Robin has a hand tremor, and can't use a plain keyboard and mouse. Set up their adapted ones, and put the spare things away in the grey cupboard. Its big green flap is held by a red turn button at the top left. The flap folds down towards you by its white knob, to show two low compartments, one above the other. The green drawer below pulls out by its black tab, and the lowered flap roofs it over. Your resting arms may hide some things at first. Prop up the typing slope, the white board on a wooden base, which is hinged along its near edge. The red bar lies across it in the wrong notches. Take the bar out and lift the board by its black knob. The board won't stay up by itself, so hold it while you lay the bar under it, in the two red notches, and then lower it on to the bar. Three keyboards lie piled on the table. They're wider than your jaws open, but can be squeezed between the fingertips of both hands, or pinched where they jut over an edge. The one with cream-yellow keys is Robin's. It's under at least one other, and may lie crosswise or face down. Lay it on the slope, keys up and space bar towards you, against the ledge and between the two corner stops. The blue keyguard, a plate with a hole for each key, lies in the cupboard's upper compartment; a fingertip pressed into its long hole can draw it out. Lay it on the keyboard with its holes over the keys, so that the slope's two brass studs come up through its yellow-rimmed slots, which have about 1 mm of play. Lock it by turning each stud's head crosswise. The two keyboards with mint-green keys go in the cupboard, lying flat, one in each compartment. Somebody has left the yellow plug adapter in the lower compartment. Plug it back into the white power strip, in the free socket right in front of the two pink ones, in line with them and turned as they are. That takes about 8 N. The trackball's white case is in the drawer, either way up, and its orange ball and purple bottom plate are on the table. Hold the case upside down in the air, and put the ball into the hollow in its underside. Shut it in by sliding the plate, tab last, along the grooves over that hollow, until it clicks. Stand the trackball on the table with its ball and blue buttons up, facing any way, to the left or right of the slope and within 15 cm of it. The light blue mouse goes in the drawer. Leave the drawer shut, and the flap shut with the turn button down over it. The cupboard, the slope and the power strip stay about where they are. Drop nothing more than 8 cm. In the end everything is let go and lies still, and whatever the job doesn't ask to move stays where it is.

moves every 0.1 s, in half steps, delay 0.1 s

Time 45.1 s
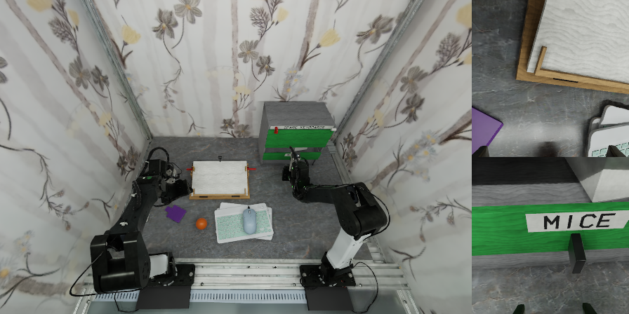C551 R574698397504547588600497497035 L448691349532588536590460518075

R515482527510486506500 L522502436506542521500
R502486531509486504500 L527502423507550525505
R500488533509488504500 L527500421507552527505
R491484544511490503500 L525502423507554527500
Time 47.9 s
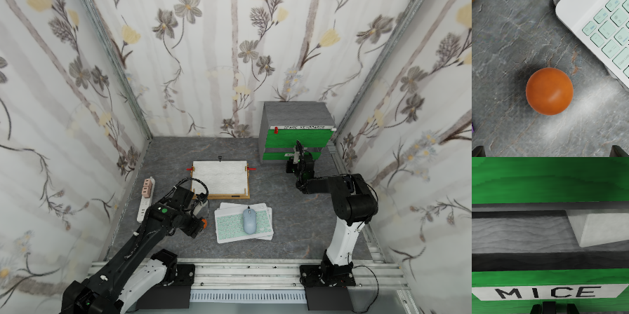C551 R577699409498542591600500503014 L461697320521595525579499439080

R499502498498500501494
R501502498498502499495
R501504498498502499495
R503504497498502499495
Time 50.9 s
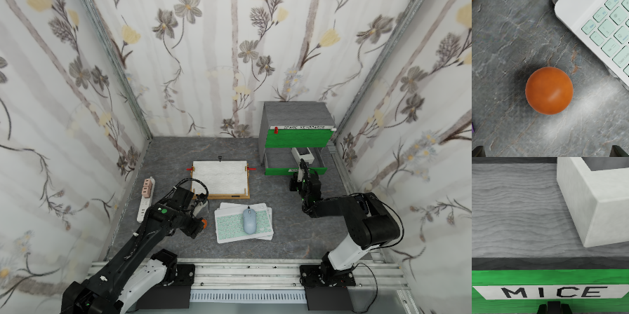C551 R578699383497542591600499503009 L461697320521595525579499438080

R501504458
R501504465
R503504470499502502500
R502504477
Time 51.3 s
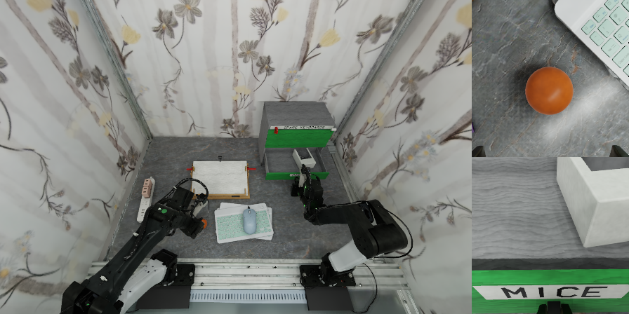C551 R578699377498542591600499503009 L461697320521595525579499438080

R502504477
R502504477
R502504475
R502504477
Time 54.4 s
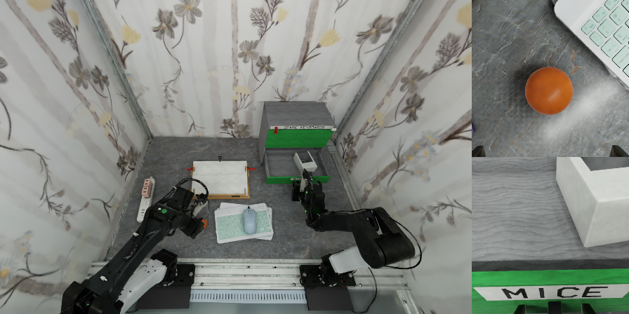C551 R578699372498542591600500503034 L461697320521595525579499438080

R501504498
R499504498
R499504498
R501504498
R502504499
R500494475
R500482452
R500480446496500501500
R499488449492500500500
R487504443481502499512
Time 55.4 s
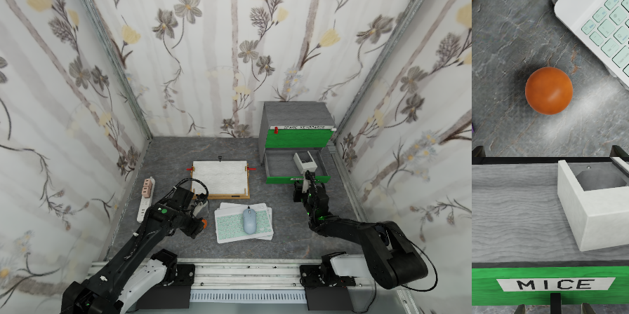C551 R578692368496538592600501504034 L461697320521595525579499438080

R477514429474502496512
R464512418472502497517
R464514417472506495510
R464520418469508494506
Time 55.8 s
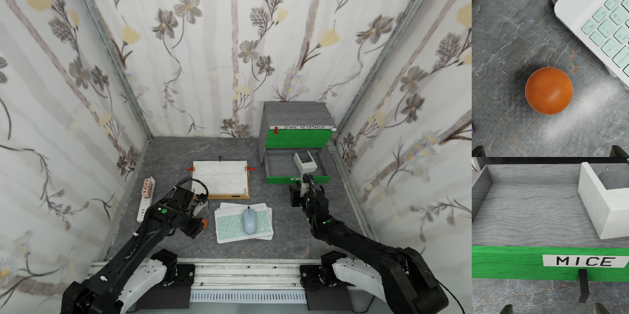C551 R570688359491542590600502509053 L461697320521595525579499438080

R484520440476512494500
R487516443478514493510
R482514441478516493510
R463504431478512495506
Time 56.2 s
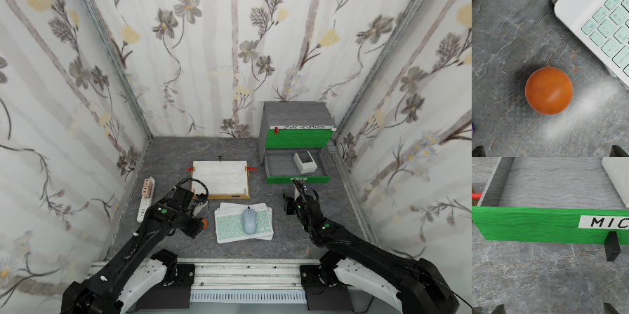C551 R562689350490552585599501511062 L461697320521595525579499438080

R480500447484514496500
R489504449486516493510
R486512446483516492510
R467508436483512492506
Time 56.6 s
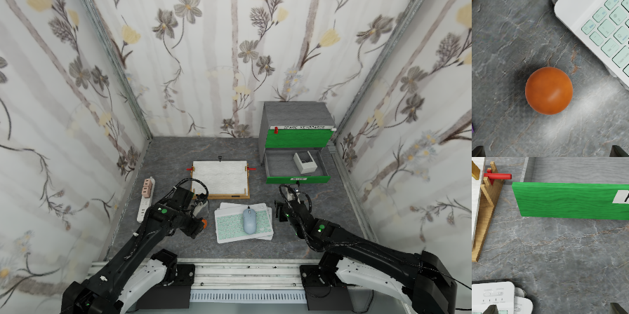C551 R553688341489558581599502512072 L461697320521595525579499438080

R481502453488514493500
R486504454490516492511
R485506452490516492511
R466504441487512491506
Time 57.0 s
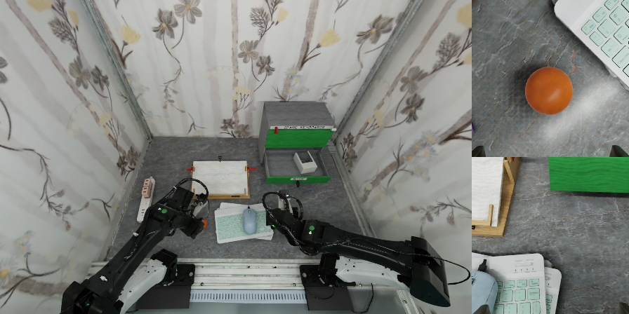C551 R544688333489564576599502512082 L461697320521595525579499438080

R481502458492512494500
R484502461492514494500
R483506459492514492500
R464504450491510490500
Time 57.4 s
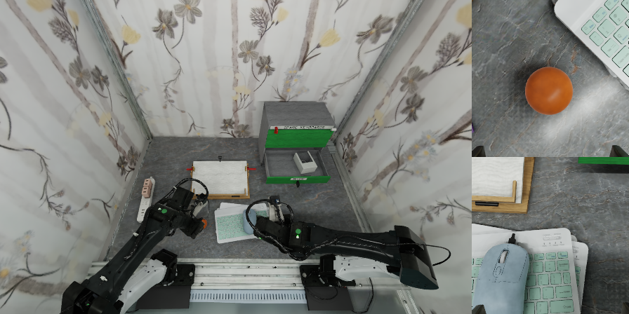C551 R535689325489570571599503512085 L461697320521595525579499438080

R478504462496508491500
R486506469496508491500
R491510475496508491500
R483512475496506491500
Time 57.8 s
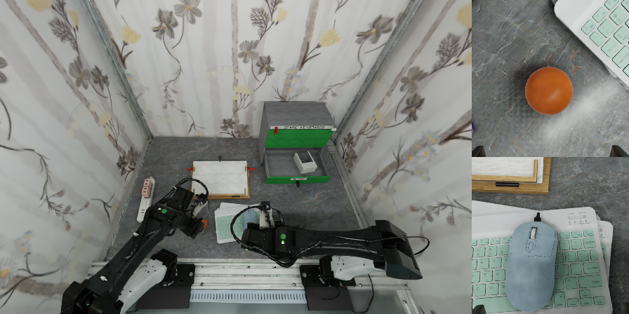C551 R527690319490573567599503511085 L461697320521595525579499438080

R483512475494504491500
R491512480494504491500
R496512485496504491500
R501514489497504490500
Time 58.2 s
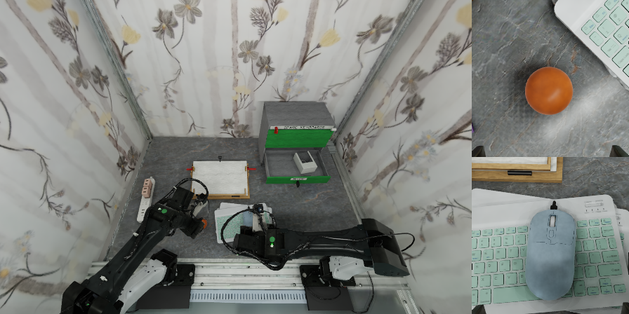C551 R521691316491575565599504510085 L461697320521595525579499438080

R504516491497502488500
R504514493497502490500
R506512498497502490500
R509514504497502490500
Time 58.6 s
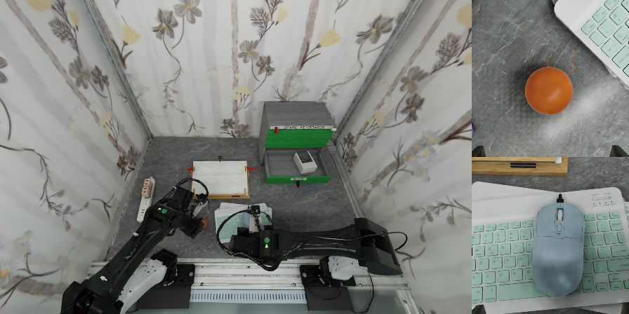C551 R519693315492577564600503509085 L461697320521595525579499438080

R511512503500502492500
R514508505500502492500
R513506503500502492500
R515506502502502491500
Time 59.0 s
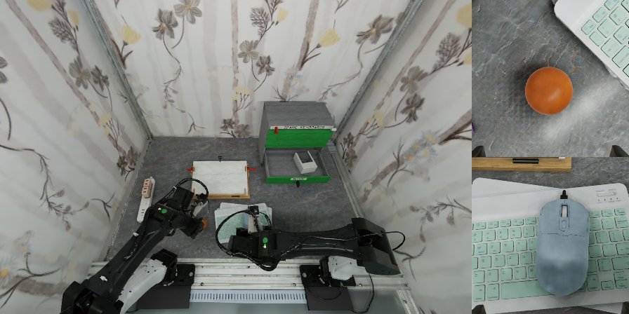C551 R518694315491577563600504509085 L461697320521595525579499438080

R518506504502502491500
R518506504501502489500
R518504504502502491500
R515504502502500491500
R511500503
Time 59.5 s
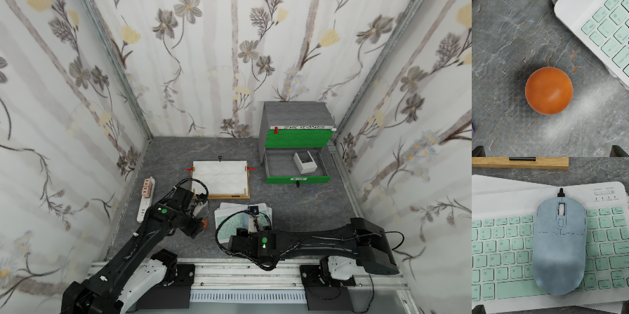C551 R519695315493578562600502509085 L461697320521595525579499438080

R507500502
R505498503
R505498503
R503498503
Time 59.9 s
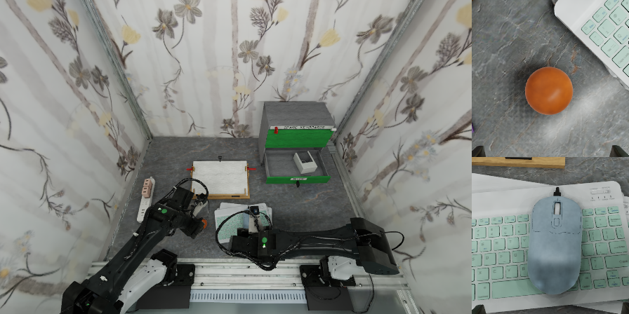C551 R520695315494578562600500509085 L461697320521595525579499438080

hold
hold
hold
hold
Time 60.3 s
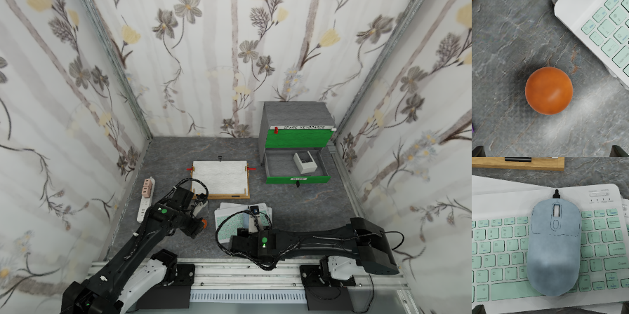C551 R520694315494577563600500509085 L461697320521595525579499438080

hold
R502518514500502500500
R502534531
R499548544500504500500
R491554546
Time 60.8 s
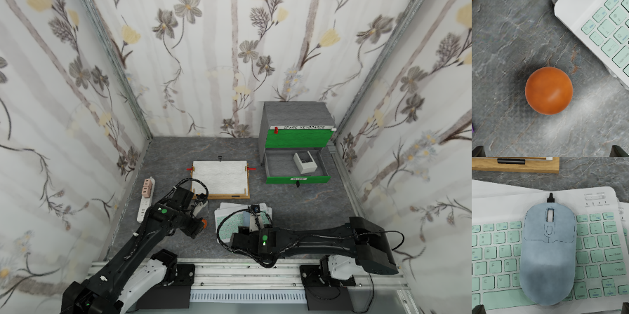C551 R522697318497577564600498507085 L461697320521595525579499438080

R483538529
R479534524500498506500
R479530522498498509500
R483536523498498507500
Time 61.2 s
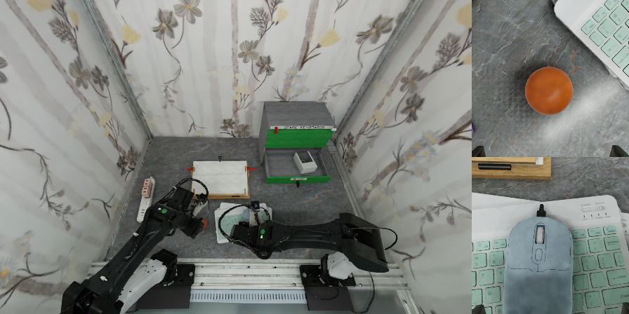C551 R522703324499576564600497505085 L461697320521595525579499438080

R488530516497498505500
R482526511495498505500
R482522509495496505500
R484524508495498505500
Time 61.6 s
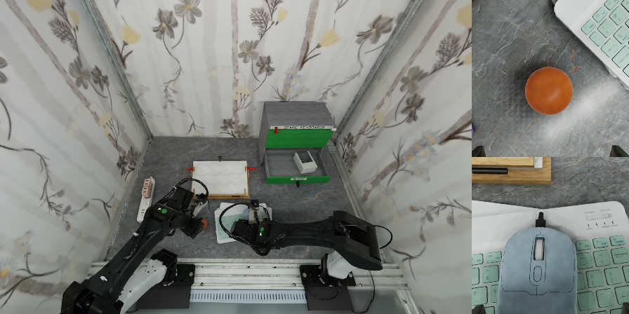C551 R522706328499576565600497505085 L461697320521595525579499438080

R486524508495498505500
R485526506493498506500
R487526505493496504500
R487526505493496504500
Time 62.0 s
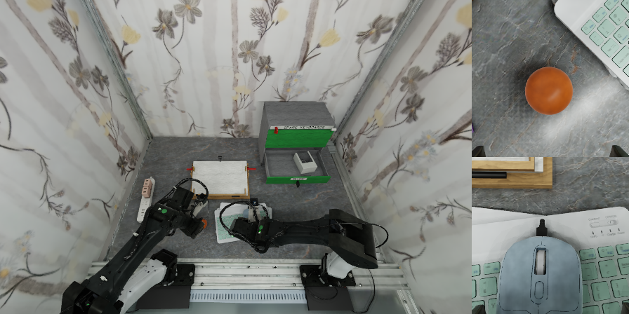C551 R522708330499575566600498504085 L461697320521595525579499438080

R487522499493496504500
R486518495493496506500
R485514491493496506495
R487514491493498506495
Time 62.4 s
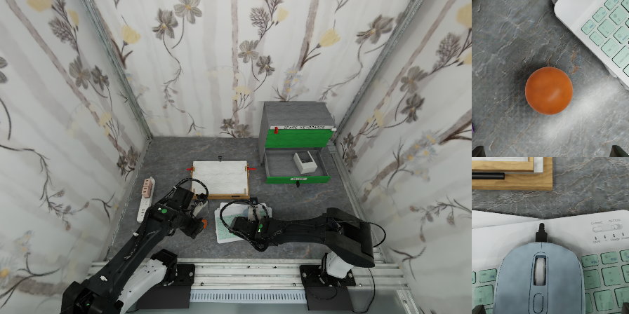C551 R522709332499576565600498504084 L461697320521595525579499438080

R487512491493498504490
R488512493493498504490
R490510492495498503490
R490506494497498503490
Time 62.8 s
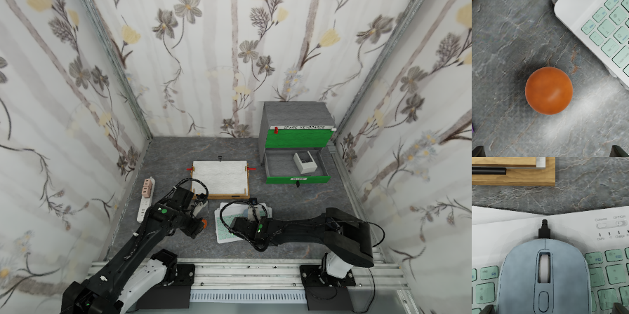C551 R521710331498577564600498505072 L461697320521595525579499438080

R493502498499500502490
R498502501501500502490
R500500500500500500490
R500500500500500500490
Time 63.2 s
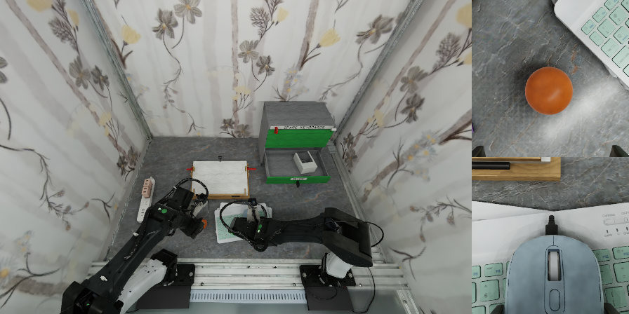C551 R520711331497577563600500505061 L461697320521595525579499438080

R500500500500500500495
R500500500500500500495
R500500500500500500495
R500500500500500500505
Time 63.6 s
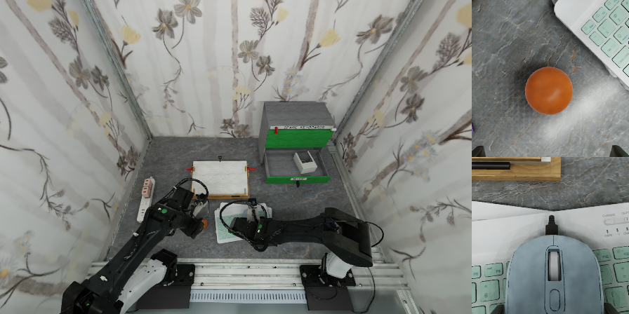C551 R520711331497577563600500505060 L461697320521595525579499438080

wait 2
R506480507
R512460513501502502500
R521428525
R529398538501504504500
R534374559502502508500
R542366574504500509500
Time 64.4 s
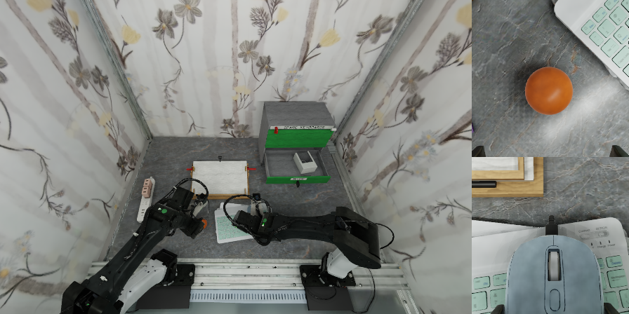C551 R525702336498578562600501502060 L461697320521595525579499438080

R550390574503498505500
R548414566
R541432560500492500500
R526446543500490500500
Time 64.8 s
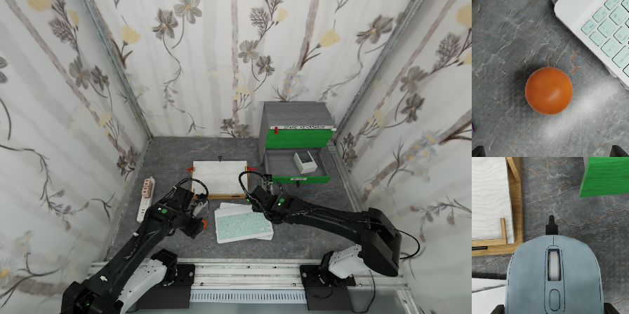C551 R533690347499578563600503498060 L461697320521595525579499438080

R523444548503490503500
R527442555505490505500
R532438568506492507500
R524440560508492508500
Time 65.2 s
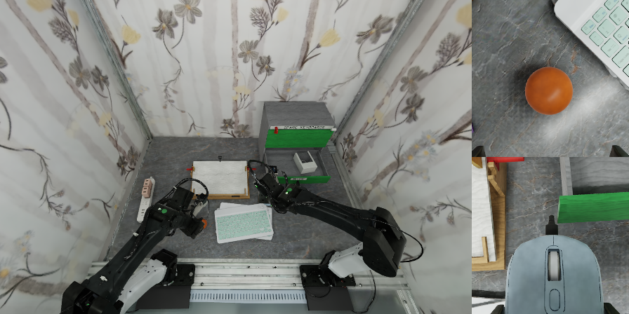C551 R540688354500580560600501499060 L461697320521595525579499438080

R521442565510492508500
R526444574514492507500
R534442588516496506500
R525448580516498504500
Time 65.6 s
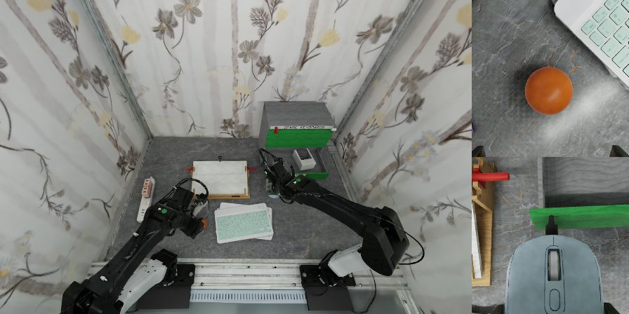C551 R546685362498582558600502500060 L461697320521595525579499438080

R518460578513494503500
R516470576511490503500
R525472587511490503500
R520468575513492503500
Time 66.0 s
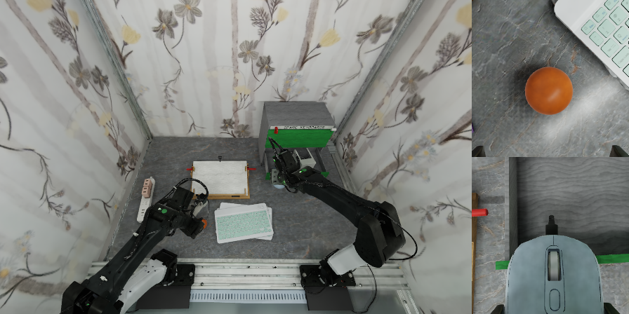C551 R553684373500581559600501499060 L461697320521595525579499438080

R516468578513492503500
R515470581515490500500
R512472577515490500500
R518478576515492500500
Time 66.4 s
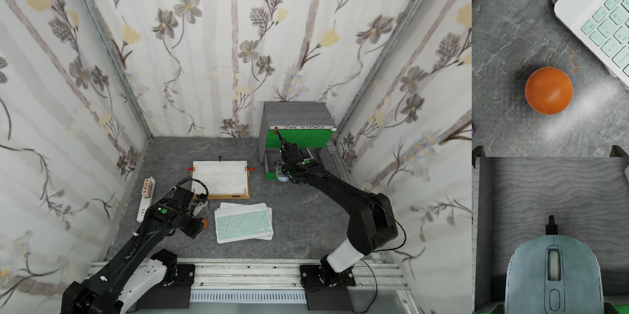C551 R559685383500581559600500500060 L461697320521595525579499438080

R513478571515492500500
R501488558515492502500
R493500543516494504500
R491512527513494503500
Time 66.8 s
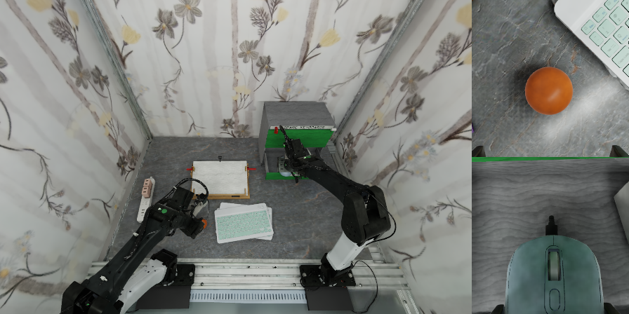C551 R562687390501580560600499501060 L461697320521595525579499438080

R491522519509496504500
R493530512505496503500
R494530508
R495538503
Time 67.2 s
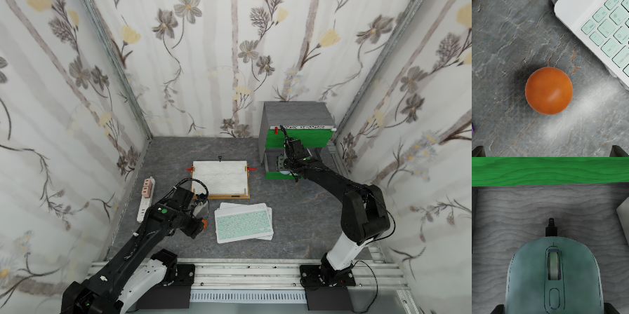C551 R562687393499576564600500501060 L461697320521595525579499438080

R496544499
R495548497
R496552493493498498500
R497558490491498498500
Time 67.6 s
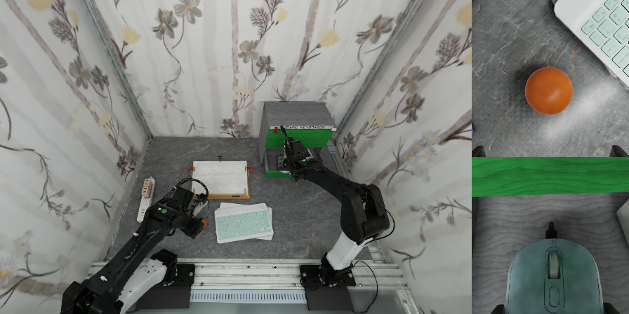C551 R562687395499574567600500501061 L461697320521595525579499438080

R499560488489498499500
R500556485487498499500
R500550484487496497500
R499548482487496497500
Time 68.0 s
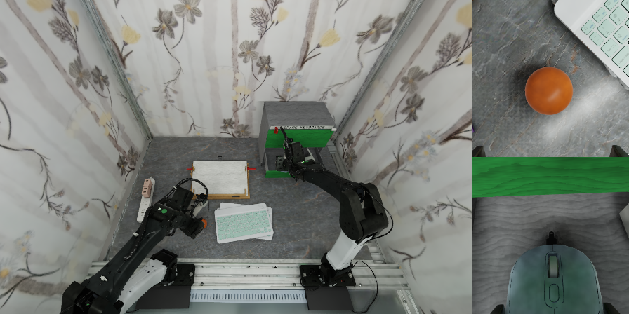C551 R562689395499573568600500501061 L461697320521595525579499438080

R499546482487496497500
R499544482485498498500
R501542481485498498500
R501538479485498498500
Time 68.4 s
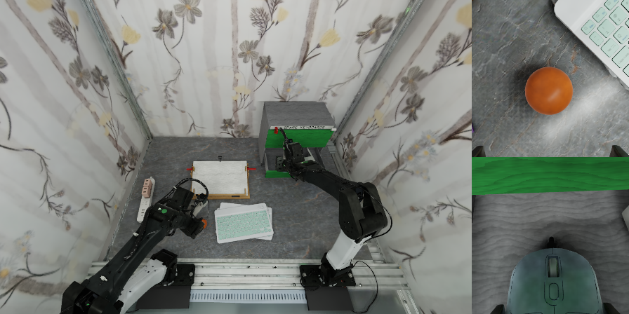C551 R562690396499573569600500501061 L461697320521595525579499438080

R501538481485498498500
R501538479485498498500
R503538481485498498500
R501538479485498498500
R501538479485498498500
R501538479485498498500
R503538481485498498500
R503538481485498498500
R501538479485498498500
R501538479485498498500
R500500500500500500500
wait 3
R498496501506498500500
R496488501512498499500
R497484503516498500500
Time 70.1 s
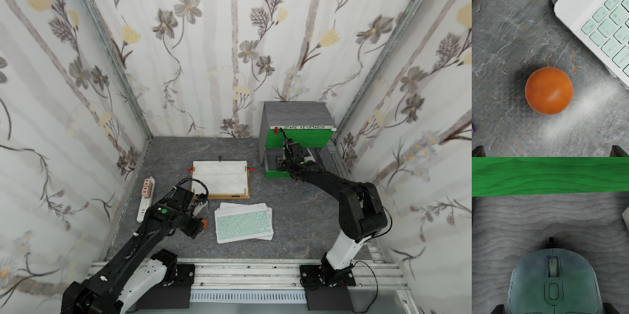C551 R562690396499572570600501501061 L461697320521595525579499438080

R499478502518498499500
R498476507520498499500
R499474513520498499500
R498472517520500499500
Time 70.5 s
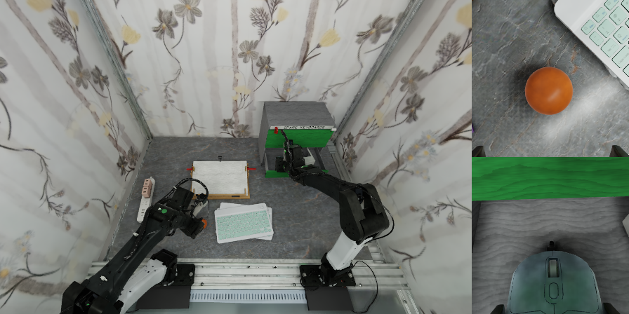C551 R561690397497567575600501503061 L461697320521595525579499438080

R499472521520500499500
R500472525520502499500
R500472531522502498500
R501476529518502497500
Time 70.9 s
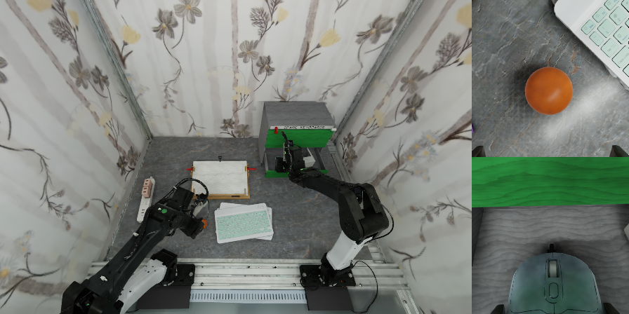C551 R561690399496562578600501503061 L461697320521595525579499438080

R502480522516502498500
R502486516512502499500
R504492514510502499500
R503492512508502498500
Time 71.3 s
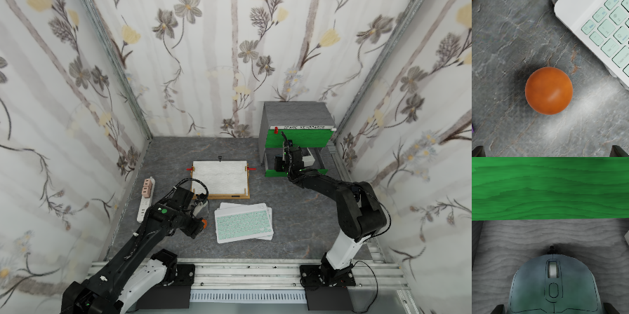C551 R561690400497560580600501504061 L461697320521595525579499438080

R503498510
R503504505502502499500
R503504505
R503504503
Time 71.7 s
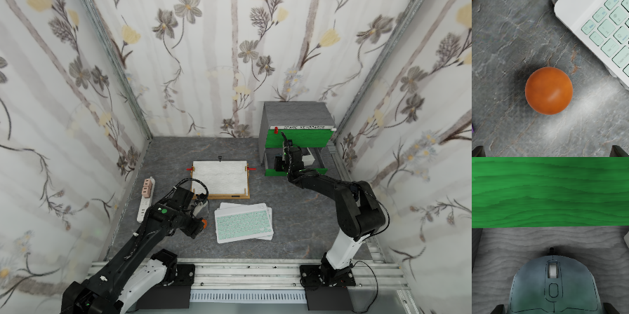C551 R561690401497558582600501504061 L461697320521595525579499438080

R502504501
R502506499
R502504499
R502506499
R504504499
R504504499
R503504497
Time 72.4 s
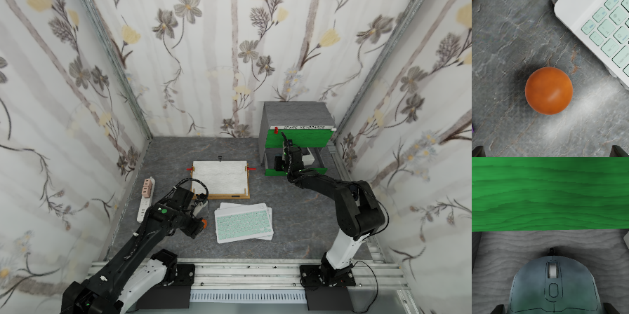C551 R561690402497557582600501503060 L461697320521595525579499438080

R501504498
R501504498
R501504498
R504504499
R504504499
R503504487
R500506475
R501506465
R500504454
R501504448
R501504448
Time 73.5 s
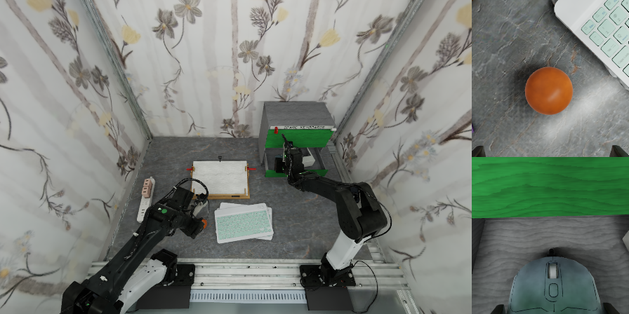C551 R561690399497556583600501503060 L461697320521595525579499438080

R501506450495502497500
R501506450
R500506461
R499504471
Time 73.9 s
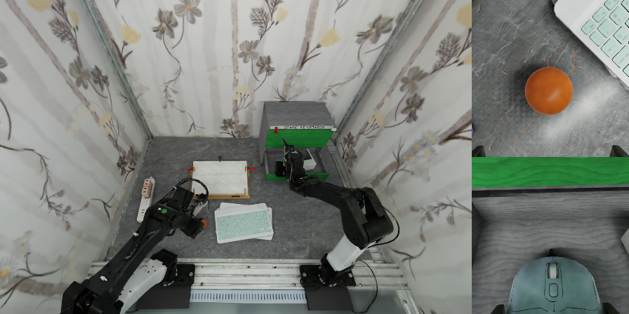C551 R561690394498556583600500502060 L461697320521595525579499438080

R498494478
R499482480
R498472478
R499460482
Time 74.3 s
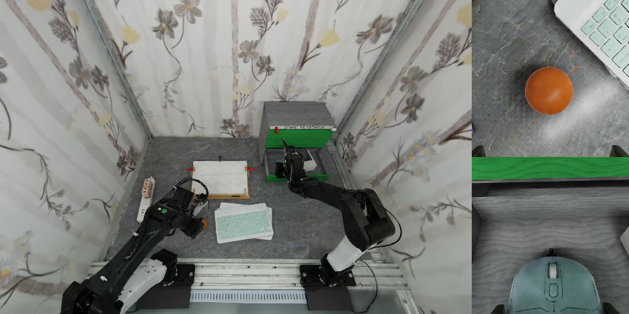C551 R562690392499557582600499502060 L461697320521595525579499438080

R498460486
R498460492
R497462503507500502500
R498462515513500503500
